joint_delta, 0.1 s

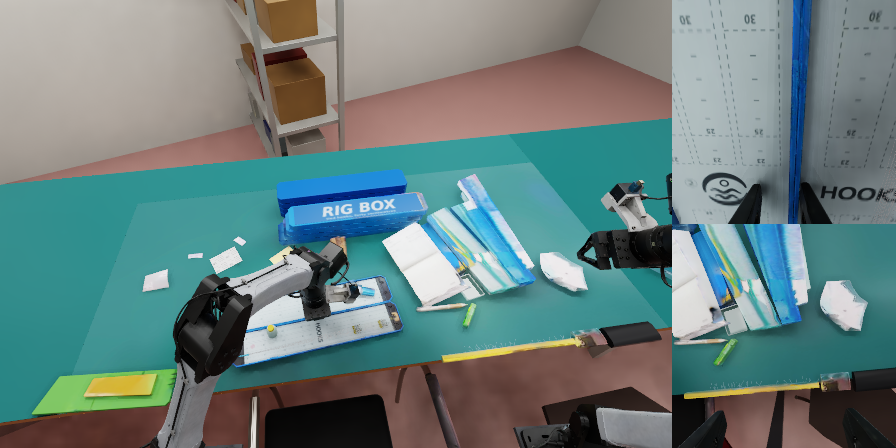R joints -13 76 98 -84 -7 -11, 274 -442 322, 47 2 -88, -1 -100 -2, 75. L joints -40 128 96 -58 -2 40, 332 133 23, 4 3 -100, -98 -17 -4, 26. Camera -66 78 848, 65 -1 -76, -5 -100 -3

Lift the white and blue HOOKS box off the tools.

R582475437544511532459 L500476542418516491502
